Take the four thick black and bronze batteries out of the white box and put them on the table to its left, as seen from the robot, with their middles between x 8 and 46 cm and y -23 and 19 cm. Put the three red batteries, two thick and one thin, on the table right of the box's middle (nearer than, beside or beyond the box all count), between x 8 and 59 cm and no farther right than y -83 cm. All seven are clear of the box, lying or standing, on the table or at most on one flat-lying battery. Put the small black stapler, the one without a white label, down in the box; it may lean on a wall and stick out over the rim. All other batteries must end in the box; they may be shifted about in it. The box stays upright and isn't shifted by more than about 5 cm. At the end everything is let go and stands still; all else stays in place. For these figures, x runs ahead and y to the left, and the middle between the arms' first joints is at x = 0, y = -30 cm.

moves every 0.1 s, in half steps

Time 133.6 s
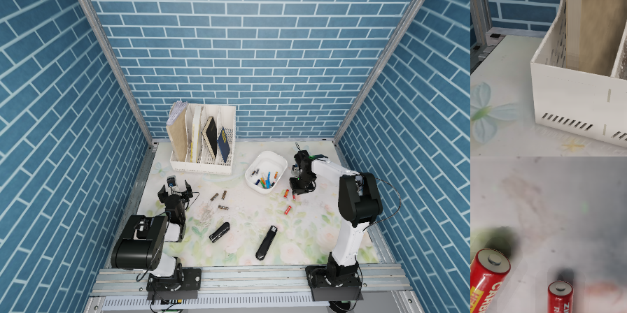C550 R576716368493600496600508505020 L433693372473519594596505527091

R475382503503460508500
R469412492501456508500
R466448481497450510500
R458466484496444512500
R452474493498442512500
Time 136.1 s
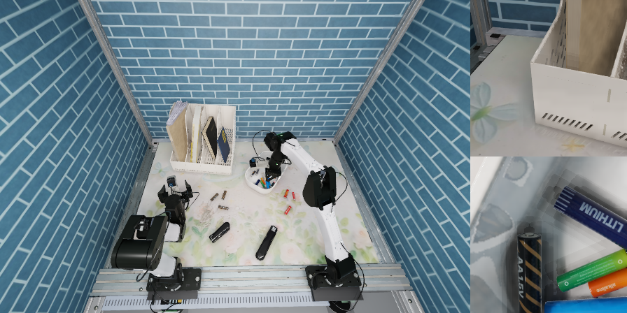C550 R543705382482597484507517598020 L433693372473519594596505527091

R485526476484494502500
R485528476484494502500
R485528476486494502500
R487526476486496502500
R489520476488496502500
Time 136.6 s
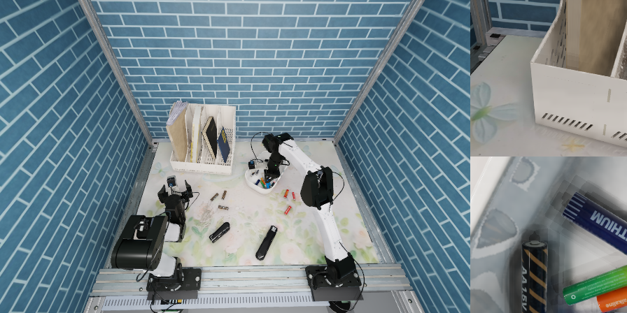C550 R543708381483597481505520598020 L433693372473519594596505527091

R489518476488498502500
R491518479488498502500
R491518479488498502500
R491518479488498502500
R491518479488498502500
R491518479488498502500
R493516479488498500500
R494512483490500501500
R498504488494500501500
R501500494
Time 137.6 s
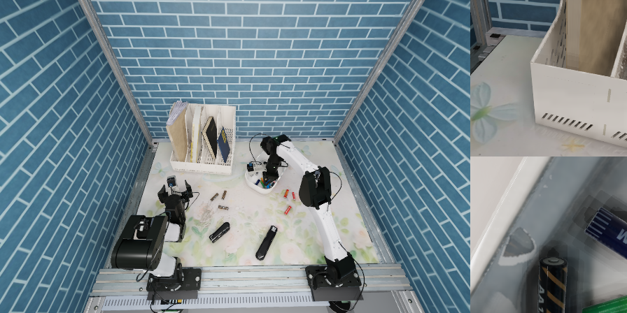C550 R541710379483596477503524597020 L433693372473519594596505527091

R501498496
R501498496
R502496498
R502496498
R502496498
R500496498
R500496498
R502496498
R502496498
R502496498
R502496498
R502496498
R502496498
R502496498
R500502498
R499508496498504500500
R497512495
R494514499498506500500
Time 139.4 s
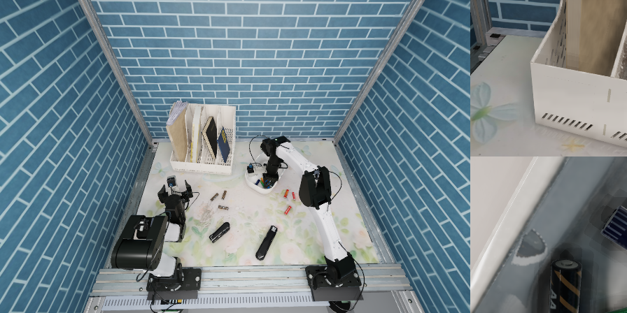C550 R542712377483595474504527596020 L433693372473519594596505527091

R489510505500506502500
R489512505502506502500
R490516503500506502500
R490520503500506500500
R487518504500506500500
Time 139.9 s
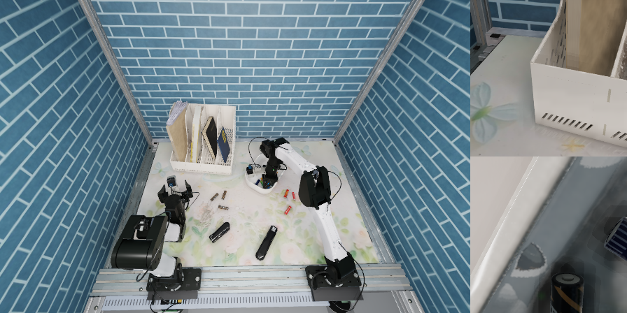C550 R541714377483595473505528596020 L433693372473519594596505527091

R490520503500506500500
R490522501500506500500
R494524501500506500500
R493522505
R493518507
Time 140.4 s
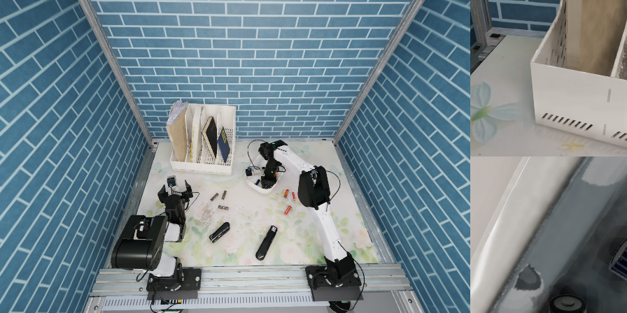C550 R540718376483595472506529595020 L433693372473519594596505527091

R495518507
R495522505
R495520505
R495520505
R497522504
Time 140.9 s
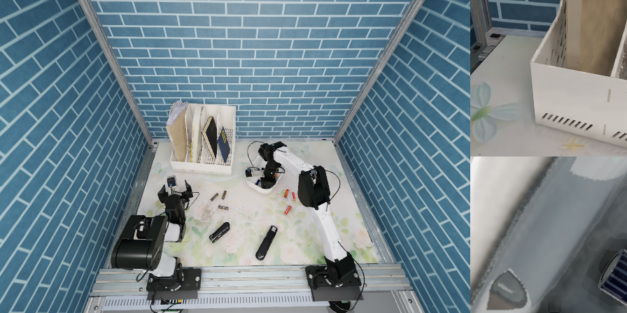C550 R540720377482595473506528596020 L433693372473519594596505527091

R497524504
R497514504504504501500
R499504506506504501500
R499508504506504501500
R500500500500500500500
